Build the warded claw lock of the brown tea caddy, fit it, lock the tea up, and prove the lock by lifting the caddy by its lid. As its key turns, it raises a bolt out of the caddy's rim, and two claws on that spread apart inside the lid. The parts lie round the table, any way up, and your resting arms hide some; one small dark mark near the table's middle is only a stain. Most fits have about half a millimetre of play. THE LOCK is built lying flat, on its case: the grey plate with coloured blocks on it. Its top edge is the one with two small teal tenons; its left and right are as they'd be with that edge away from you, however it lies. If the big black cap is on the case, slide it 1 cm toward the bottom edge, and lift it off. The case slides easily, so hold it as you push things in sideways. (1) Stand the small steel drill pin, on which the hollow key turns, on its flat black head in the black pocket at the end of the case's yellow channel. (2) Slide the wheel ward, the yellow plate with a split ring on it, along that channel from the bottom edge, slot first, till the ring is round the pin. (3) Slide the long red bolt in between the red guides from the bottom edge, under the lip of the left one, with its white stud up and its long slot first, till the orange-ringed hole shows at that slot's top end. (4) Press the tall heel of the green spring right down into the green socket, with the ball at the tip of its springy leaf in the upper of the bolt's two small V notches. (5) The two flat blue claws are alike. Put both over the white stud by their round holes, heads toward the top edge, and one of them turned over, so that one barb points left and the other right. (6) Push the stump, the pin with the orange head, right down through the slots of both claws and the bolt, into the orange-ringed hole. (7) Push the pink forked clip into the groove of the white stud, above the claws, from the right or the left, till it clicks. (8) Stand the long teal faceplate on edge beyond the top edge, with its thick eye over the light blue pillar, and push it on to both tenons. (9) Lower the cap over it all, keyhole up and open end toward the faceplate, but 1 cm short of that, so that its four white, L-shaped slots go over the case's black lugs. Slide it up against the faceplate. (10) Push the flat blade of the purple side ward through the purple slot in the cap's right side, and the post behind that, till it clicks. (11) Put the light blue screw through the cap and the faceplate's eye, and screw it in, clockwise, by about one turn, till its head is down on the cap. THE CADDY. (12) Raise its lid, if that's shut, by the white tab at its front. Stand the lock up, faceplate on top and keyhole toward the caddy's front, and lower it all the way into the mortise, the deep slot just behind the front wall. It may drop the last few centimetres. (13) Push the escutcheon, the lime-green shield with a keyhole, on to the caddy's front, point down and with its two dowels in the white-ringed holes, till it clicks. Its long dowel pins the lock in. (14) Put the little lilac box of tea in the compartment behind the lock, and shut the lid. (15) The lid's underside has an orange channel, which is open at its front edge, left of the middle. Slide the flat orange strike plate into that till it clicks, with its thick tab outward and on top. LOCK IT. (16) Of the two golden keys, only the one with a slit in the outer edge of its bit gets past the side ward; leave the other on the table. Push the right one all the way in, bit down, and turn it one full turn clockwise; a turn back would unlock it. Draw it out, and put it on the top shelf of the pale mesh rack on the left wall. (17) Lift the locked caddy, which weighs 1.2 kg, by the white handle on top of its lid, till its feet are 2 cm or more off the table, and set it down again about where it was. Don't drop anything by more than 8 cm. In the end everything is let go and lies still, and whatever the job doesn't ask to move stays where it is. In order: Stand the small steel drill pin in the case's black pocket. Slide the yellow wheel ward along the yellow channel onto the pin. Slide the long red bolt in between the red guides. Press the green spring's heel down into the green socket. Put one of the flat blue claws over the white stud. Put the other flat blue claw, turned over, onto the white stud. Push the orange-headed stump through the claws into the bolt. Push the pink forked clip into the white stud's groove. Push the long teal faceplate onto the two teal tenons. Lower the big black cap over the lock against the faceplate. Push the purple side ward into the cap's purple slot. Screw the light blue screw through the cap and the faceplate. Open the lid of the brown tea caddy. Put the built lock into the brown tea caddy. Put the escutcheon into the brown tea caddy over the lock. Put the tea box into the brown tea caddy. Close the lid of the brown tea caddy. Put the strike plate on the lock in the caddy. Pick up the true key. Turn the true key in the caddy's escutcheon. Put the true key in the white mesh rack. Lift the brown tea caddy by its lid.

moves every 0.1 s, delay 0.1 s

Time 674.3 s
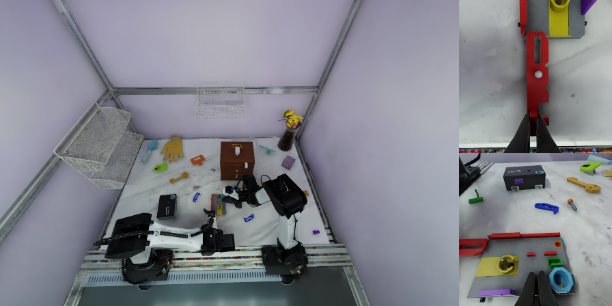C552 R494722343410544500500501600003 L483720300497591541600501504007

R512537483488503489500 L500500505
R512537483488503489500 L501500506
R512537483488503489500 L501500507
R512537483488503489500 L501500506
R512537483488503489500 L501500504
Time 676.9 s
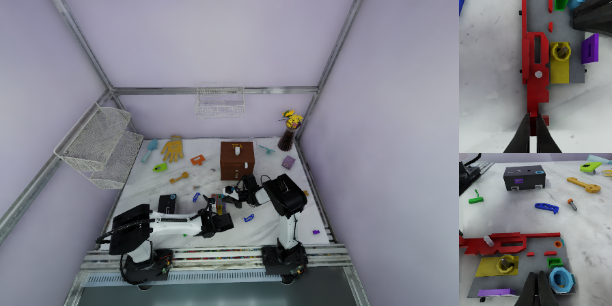C552 R494722343410544500500501600003 L482720315498591541600499505007

R512537483488503489500 L501501505
R512537483488503489500 L501501504
R512537483488503489500 L501501501
R512537483488504489500
R512537483488503489500
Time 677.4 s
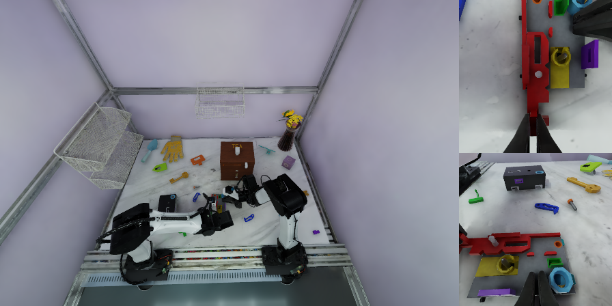C552 R494722343410544500500501600003 L482720316498591541600499505007

R512537483488503489500
R512537483488503489500
R512537483488503489500
R512537483488503489500
R512537483488503489500
R512537483488503489500 L500501499500500500514
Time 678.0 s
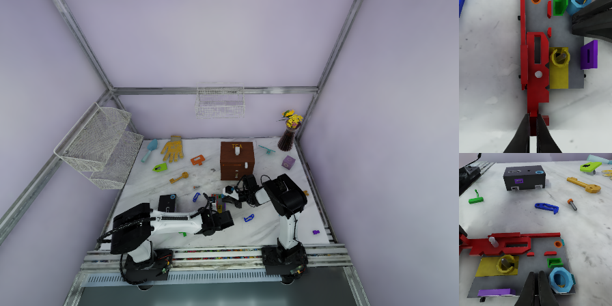C552 R494722343410544500500501600003 L483720316498591541600499505007

R512537483488503489500 L500501499500500500508
R512537483488503489500
R512537483488503489500
R512537483488503489500
R512537483488503489500
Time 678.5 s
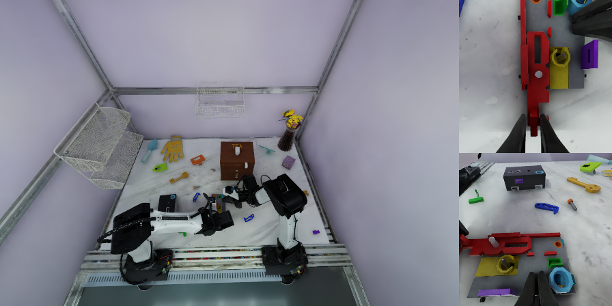C552 R494722343410544500500501600003 L483720316498591541600499505016

R512537483488503489500
R512537483488503489500
R512537483488503489500
R512537483488503489500
R512537483488504489500
R512537483488503489500
R512537483488503489500
R512537483488503489500
R512537483488503489500
R512537483488503489500 L500502493
R512537483488503489500 L501503487
R512537483488503489500 L502504482
R512537483488503489500 L500505480
R512537483488503489500 L497505487500499502495
R512537483488503489500 L494504494500498502495
R512537483488503489500 L491503499500498503495
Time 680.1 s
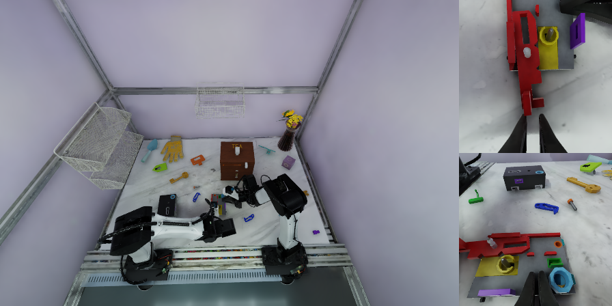C552 R494722343410544500500501600003 L486720310501591541600497503011

R512537483488503489500 L491503499500498503495
R512537483488503489500 L491503499500499503500
R512537483488503489500 L491503499500499503500
R512537483488503489500 L492502500500499503500
R512537483488503489500 L495501500
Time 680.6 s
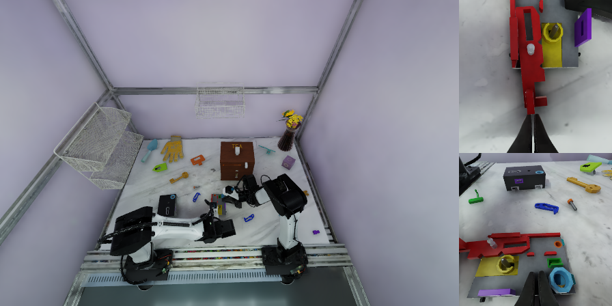C552 R494722343410544500500501600003 L485721310500591540600498504003

R512537483488503489500 L497500501
R512537483488503489500 L499500505
R512537483488503489500 L499499508
R512537483488503489500 L499499513
R512537483488503489500 L499499517
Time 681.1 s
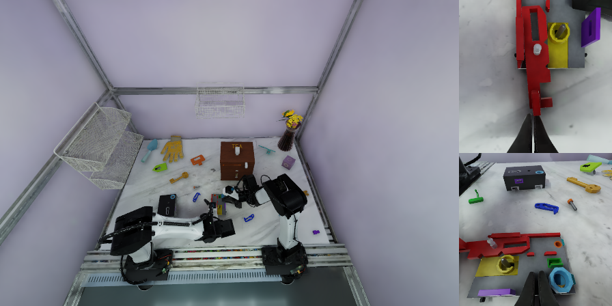C552 R494722343410544500500501600003 L483721310498592540600500506003

R512537483488503489500 L499499519
R512537483488503489500 L501499519
R512537483488503489500 L503499519501503499500
R512537483488503489500 L505499518501503498500
R512537483488503489500 L506499515501503498500
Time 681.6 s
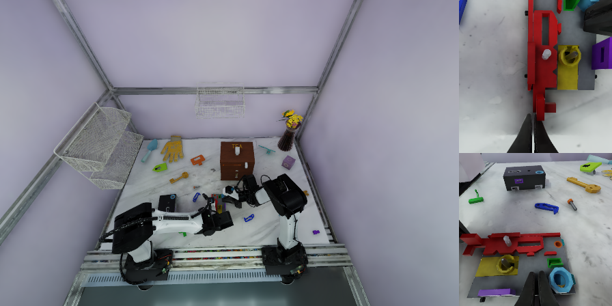C552 R494722343410544500500501600003 L480721317495591540600502507003

R512537483488503489500 L507498513501503497500
R512537483488504489500 L508498512501502497500
R512537483488503489500 L509498513501502497500
R512537483488503489500 L509498511501502497500
R512537483488503489500 L510497511501502497500
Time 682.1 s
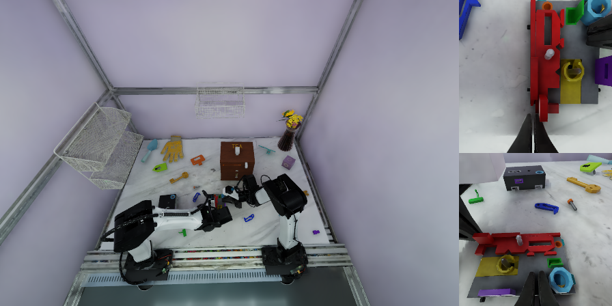C552 R494722343410544500500501600003 L480722320495591540600503506003

R512537483488503489500 L511496511501502496500
R512537483488503489500 L511496510501502496500
R512537483488503489500 L511496508501501496500
R512537483488503489500 L512496506501501496500
R512537483488503489500 L512496506500501496500
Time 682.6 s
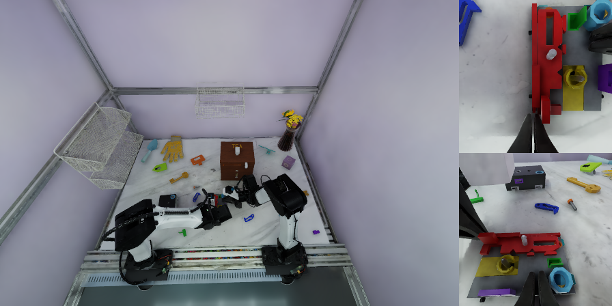C552 R494722343410544500500501600003 L479722322495591541600503506003

R512537483488503489500 L512496506500501496500
R512537483488503489500 L512496506501501496500
R512537483488503489500 L510496504501501496500
R512537483488503489500 L508496503500501497500
R512537483488503489500 L505497502
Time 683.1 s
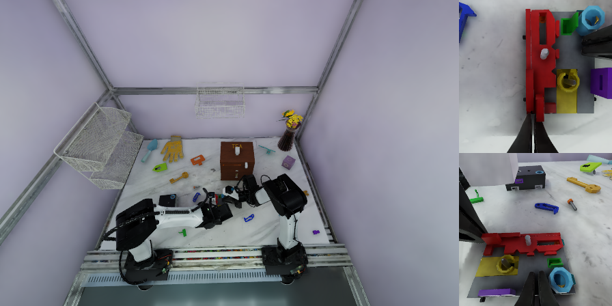C552 R494722343410544500500501600003 L481722323497591541600501505003

R512537483488503489500 L503498501
R512537483488503489500
R512537483488503489500
R512537483488503489500
R512537483488503489500 L500500497
R512537483488503489500 L501499494
R512537483488503489500 L501487492
R512537483488503489500 L500475490
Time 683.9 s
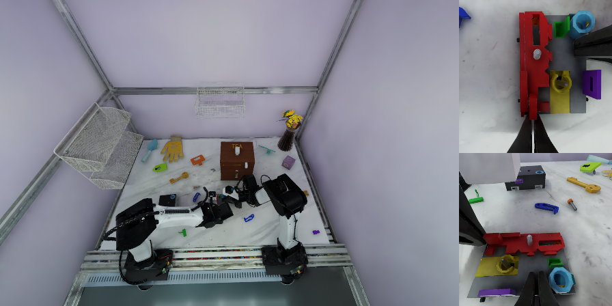C552 R494722343410544500500501600003 L482721324498591541600500505003

R512537483488503489500 L487471485496509503500
R512537483488503489500 L472471482493518507500
R512537483488503489500 L458480477489528511500
R512537483488503489500 L449492475487534514500
R512537483488503489500 L446502472486538515524
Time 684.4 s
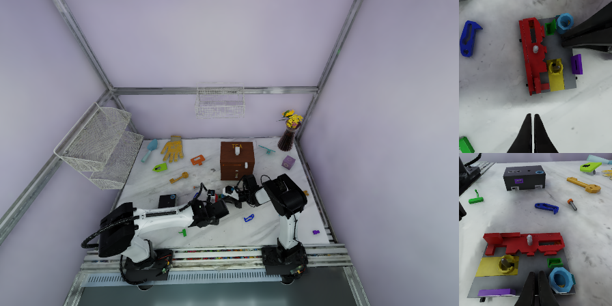C552 R494722343410544500500501600003 L478711320503593536599502488003

R512537483488503489500 L448504471486541513524
R512537483488503489500 L451502471487543509513
R512537483488503489500 L453501472487544507500
R512537483488503489500 L453501471489545504500
R512537483488503489500 L454502470490547502500
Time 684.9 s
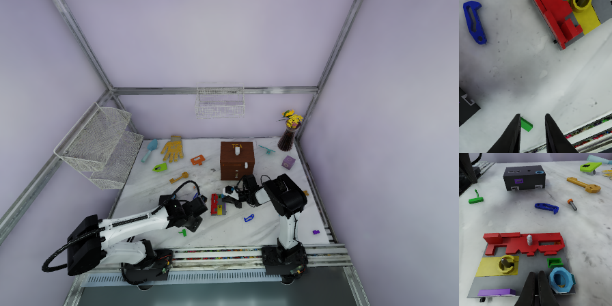C552 R494722343410544500500501600003 L458710311507598520581507441026

R512537483488503489500 L456503470492546500500
R512537483488503489500 L460503471493545499500
R512537483488503489500 L471504474494537499500
R512537483488504489500 L479504477495530499500
R512537483488504489500 L489505481495521500500
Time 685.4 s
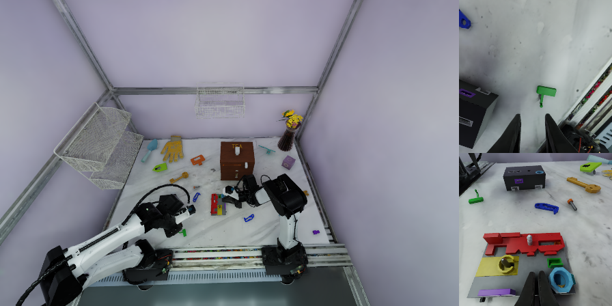C552 R494722343410544500500501600003 L444709305514598512551503414026

R512537483488503489500 L494505485496513500500
R512538483488503489500 L498505488496508500500
R512537483488503489500 L499505490497504500500
R512537483488503489500 L499505491497503500500
R512537483488503489500 L498505491497502500500
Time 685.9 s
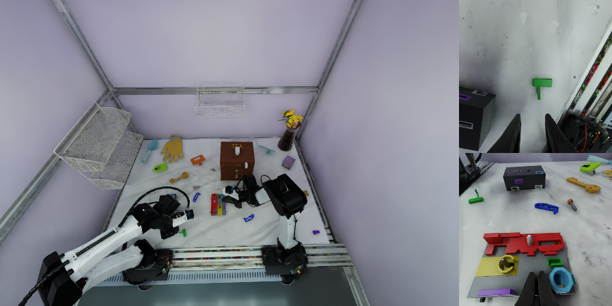C552 R494722343410544500500500600003 L442710303515598509539502408026

R512537483488503489500 L499503493
R512537483488503489500 L500501495
R512537483488503489500 L501500498
R512537483488503489500
R512537483488503489500
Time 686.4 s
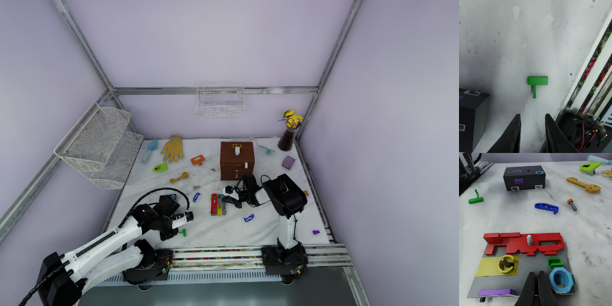C552 R494722343410544500500500600003 L442710301516599506538500408026

R512537483488503489500
R512537483488503489500
R512537483488503489500 L500510500499500502500
R512537483488503489500 L501519500499500505500
R512537483488503489500 L502518501499500505500
R512537483488503489500 L503517506500499504500
R512537483488504489500 L504515510502498503500
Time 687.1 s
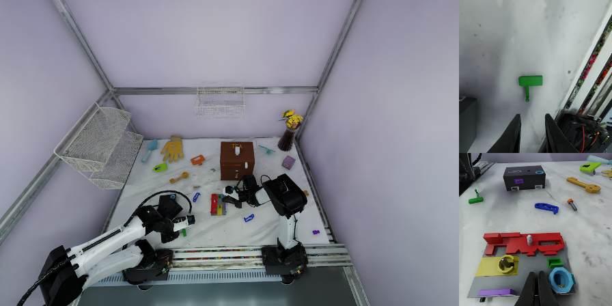C552 R494722343410544500500500600003 L442715299511599501536497407026

R512537483488503489500 L504515510503498503500
R512537483488503489500 L503511509503498502500
R512537483488503489500 L503509509504498501500
R512537483488503489500 L502508509504498500500
R512537483488503489500 L502509508503498501500
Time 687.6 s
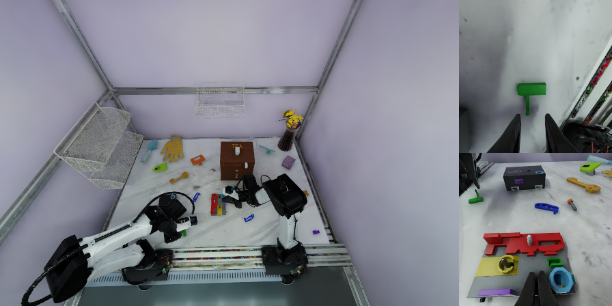C552 R494722343410544500500500600003 L442721299509600500536497407026

R512537483488503489500 L502509507503498501500
R512537483488503489500 L502509507503498501500
R512537483488503489500 L502509507503499500500
R512537483488503489500 L501506507503499500500
R512537483488503489500 L501503507503499500500
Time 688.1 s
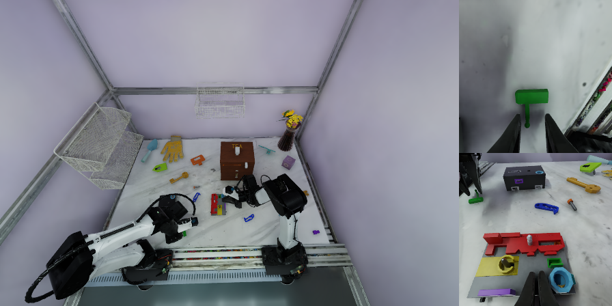C552 R494722343410544500500500600003 L443724299508600501536498407026

R512537483488503489500 L501501507503499500494
R512537483488503489500 L501500507503499500494
R512537483488503489500 L501500506502499501488
R512537483488503489500 L500501505502499501488
R512537483488503489500 L500500505502499501491
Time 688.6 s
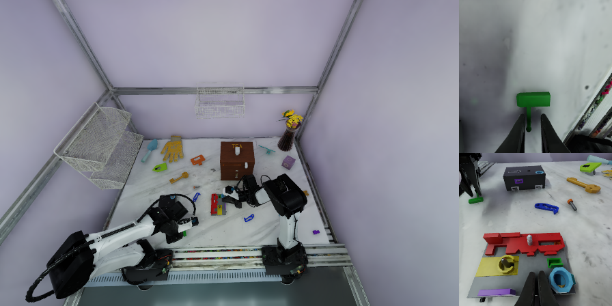C552 R494722343410544500500500600003 L443724300508600502536499407014

R512537483487503489500 L501499504502499500494
R512537483488503489500 L501499503501499500495
R512537483488503489500 L500500501
R512537483488503489500 L500500501
R512537483488503489500
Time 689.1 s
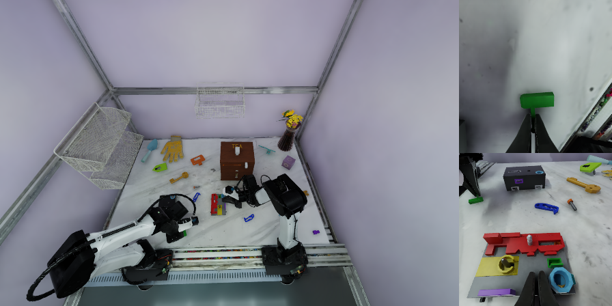C552 R494722343410544500500500600003 L443725301508600503537500407004

R512537483488503489500 L501500500500500500504
R512537483488503489500
R512537483488503489500
R512537483487503489500
R512537483487503489500
R512537483488503489500
R512537483488503489500
R512537483488503488500
R512537483488503489500
R507518492494502494500
R501499501500501500500
R502496501 L500496500
R503494501 L500492500
R508477499 L500475501500499499500
R512462497498500499500 L501459501
R527452498491508493500 L510451511500490490500
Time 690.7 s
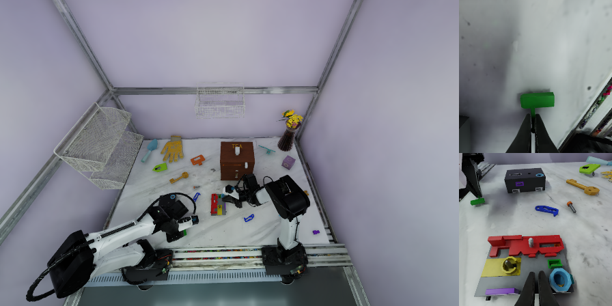C552 R495717343410544501501501600003 L444721302508600504537500407004

R539451497483516488500 L517453517498483483500
R542457494475524483500 L522460520495477477500
R540464491470529481500 L529462522493476473500
R532469489467533482526 L536461526493476469500
R528471489468536483526 L541458531493476466500
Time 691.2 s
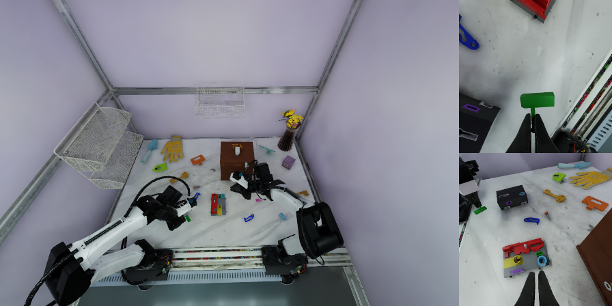C552 R507689345419556518528511595014 L451703313531595509560488421004

R520469491471540486514 L545455535493477464500
R514466494474542489500 L547451538494478462500
R505463497478545493500 L550446542493480460500
R501461501481548495500 L551443544493482459500
R492460503485550499500 L553438548492485457500
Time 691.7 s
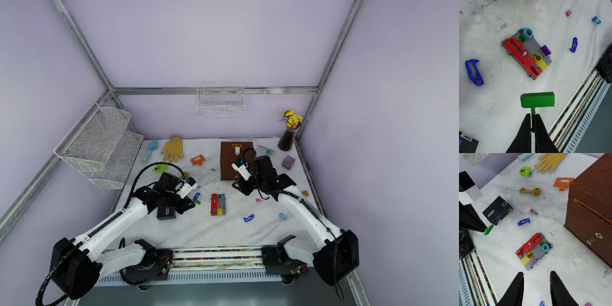C552 R508671342435569533564526572028 L464691326559579514570458442004

R488457507489552502500 L554433550492487456500
R478458511493552506500 L552431549493491458500
R471461515495553508500 L550430546494494460500
R479484524497543505500 L540439536497498467500
R490504531499533503500 L530448525499500474500
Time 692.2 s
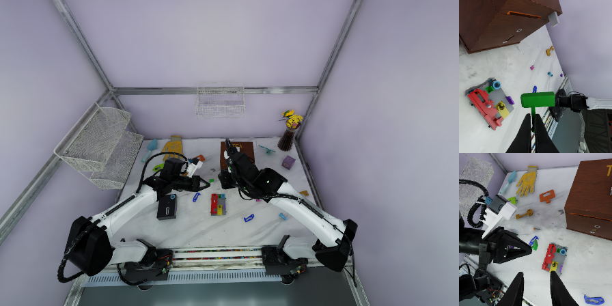C552 R494650339451569553587537532028 L481675344585550519553424463004

R504517530499523500500 L518460513502502482500
R503515524501514499500 L511469506504502488500
R501509517502509499500 L507476502505502492500
R499507514502506499500 L505480501505502494500
R499507512502505499500 L504482501505503495500
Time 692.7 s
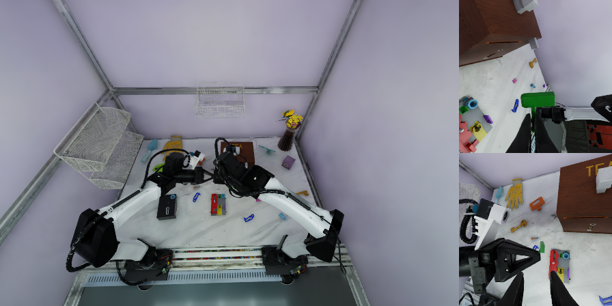C552 R492652345462570560591538513028 L486668349591538519542415468004

R498507512502504499500 L503483501506503495500
R499506511502504499500 L503485501506502496500
R499506511502504499500 L502490500504502498500
R499507509502503498500 L501494500
R499505506 L500496500
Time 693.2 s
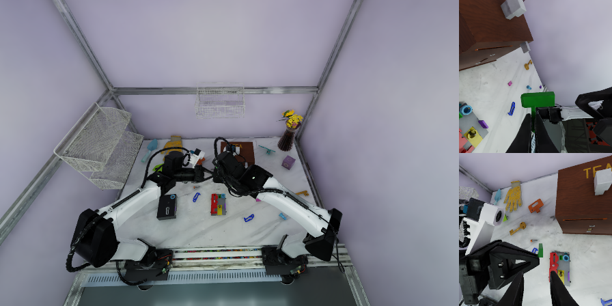C552 R492653346463570562592538512028 L487665350592533519538415464004

R500502503
L499502499
L499502499
L499502499
L499502499
